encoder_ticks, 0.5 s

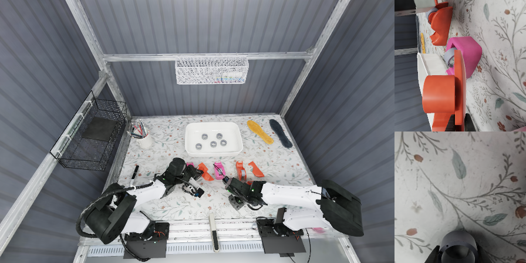R joints 59 75 30 -30 7 23, 129 -117 20, 21 17 -96, 58 -82 -1, 35. L joints -35 77 25 19 23 104, 244 50 93, 38 -76 -53, -26 46 -85, 9. Camera -121 66 886, 63 0 -77, -2 -100 -1
2722,2900,2390,1704,2122,2313,35,1645,2923,2335,2259,2311,3229,9

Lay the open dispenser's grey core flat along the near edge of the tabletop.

2725,2898,2384,1705,2133,2316,0,1645,2923,2335,2259,2311,3229,0
